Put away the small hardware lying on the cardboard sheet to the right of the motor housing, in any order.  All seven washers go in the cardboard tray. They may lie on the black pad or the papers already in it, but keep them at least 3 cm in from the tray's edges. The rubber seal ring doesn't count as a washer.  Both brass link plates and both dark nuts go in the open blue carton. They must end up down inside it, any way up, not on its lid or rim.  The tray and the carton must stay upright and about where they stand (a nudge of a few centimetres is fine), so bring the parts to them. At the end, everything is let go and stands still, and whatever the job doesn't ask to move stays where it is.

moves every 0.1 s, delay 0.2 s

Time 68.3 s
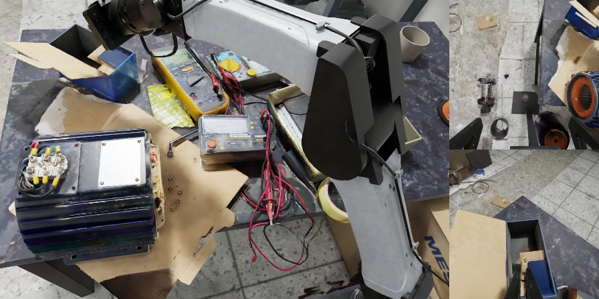C558 R452599372434559546556499583008 L403565287489589545597500524095

R487557511496496496500
R496547504495497496500
R496532503497497498500
R497517503
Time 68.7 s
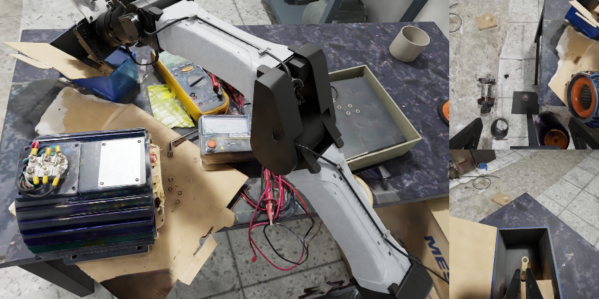C558 R445617378434562541552499586008 L403565287489589545597500524095

R497509503
R498506503
R498508502
R499508502499498501514
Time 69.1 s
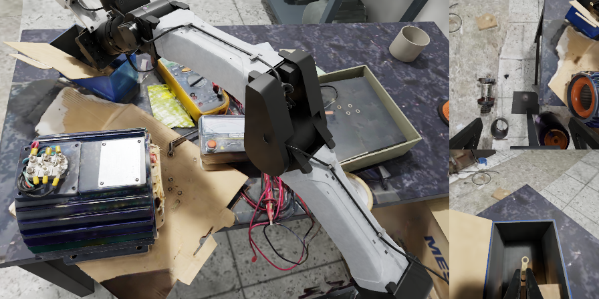C558 R444619378434563541551499586008 L403565287489589545597500524095

R499509502499498501514
R499509502499498500510
R499509502
R499509502
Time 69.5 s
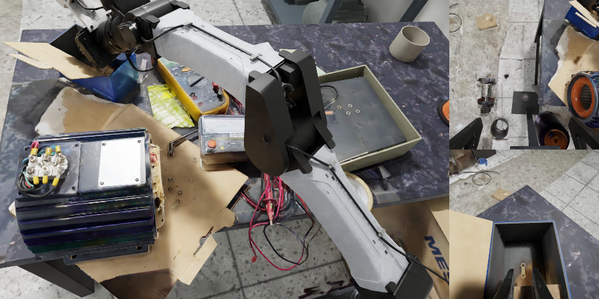C558 R444619378434563540551499586021 L403565287489589545597500524095

R499509502
R499509502
R499509502
R500509502
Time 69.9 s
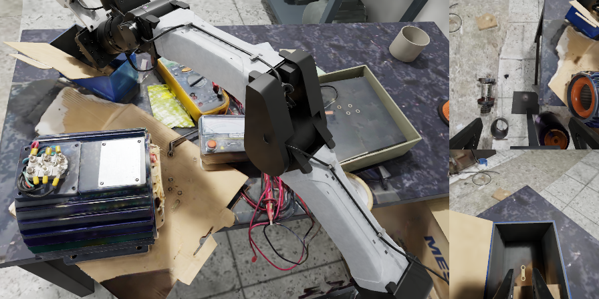C558 R444619378433563540551499586021 L403565287489589545597500524095

R500509502
R500509502
R500509502
R501509501
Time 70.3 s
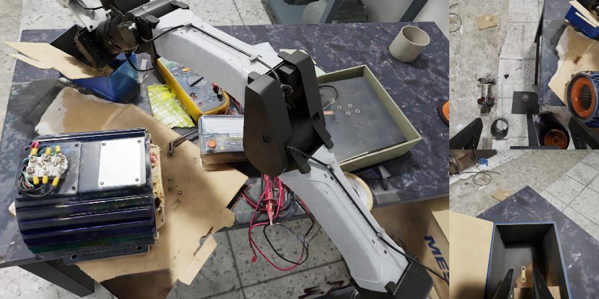C558 R444619378433563540551499586021 L403565287489589545597500524095

R501509502
R501509502
R501509502
R501509502
R501509502
R501509502
R501508502
R501506502
R501504502
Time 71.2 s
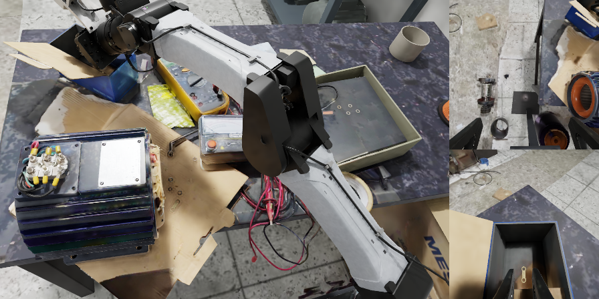C558 R444620378433563539550499587021 L403565287489589545597500524095

R501504502
R501504502
R501504502
R501504502
R501504502
R502495501500500501500
R503485500501500502500
R509464495502500503500
R514443490503500504500
R530428478502500503500
R543419469501501503500
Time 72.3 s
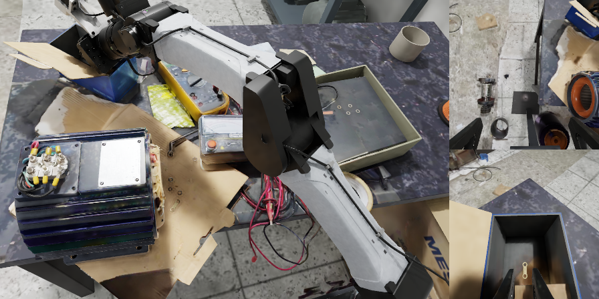C558 R445622376435566538550500587021 L403565287489589545597500524095

R559437459499502500500
R565458456497504498500
R565477461500510500500
R561485468504516503500
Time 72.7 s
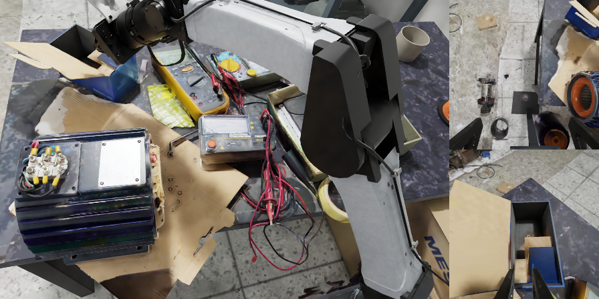C558 R463603363437569537551501586021 L403565287489589545597500524095

R555487472509520507500
R548480476513522512500
R540476478516523516500
R533476478517522518500
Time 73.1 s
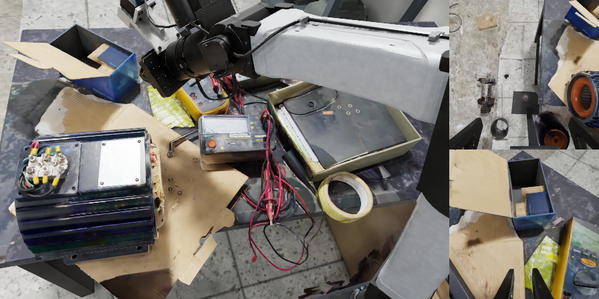C558 R484606349445571545563500578021 L403565287489589545597500524095

R527479476517521520500
R526483476516520522500
R524486473514519523500
R521487470513517525500
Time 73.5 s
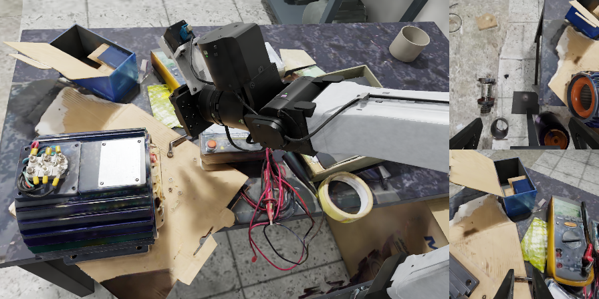C558 R495607336447558562575499566021 L403565287489589545597500524095

R514491465511513525500
R510496460509511524500
R506514454504503514500
R504530449500497505500
